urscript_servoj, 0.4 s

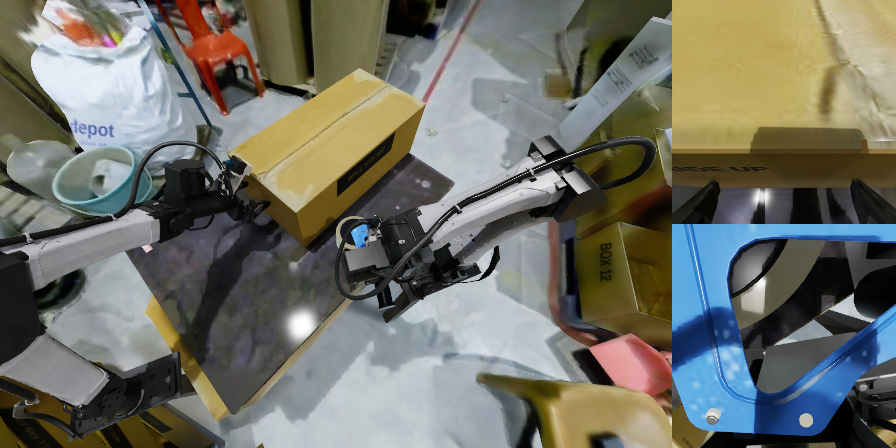R joints 83 73 45 -64 10 93, 49 -224 81, 17 -5 -98, -15 -99 2, 54. L joints -42 109 68 5 20 12, 352 12 132, 35 -76 -55, -90 -43 2, 91. Camera -109 -49 700, 46 -17 -87, -35 -94 0
servoj([1.4545, 1.2712, 0.7774, -1.1134, 0.1798, 1.6149]) # right
rq_move(105) # right
servoj([-0.7267, 1.9023, 1.1882, 0.0857, 0.3548, 0.2179]) # left
rq_move(2) # left

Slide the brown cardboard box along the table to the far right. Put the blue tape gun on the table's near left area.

servoj([1.4570, 1.2718, 0.7923, -1.1234, 0.2053, 1.6273]) # right
rq_move(219) # right
servoj([-0.7345, 1.9290, 1.2390, 0.0919, 0.3491, 0.2119]) # left
rq_move(1) # left
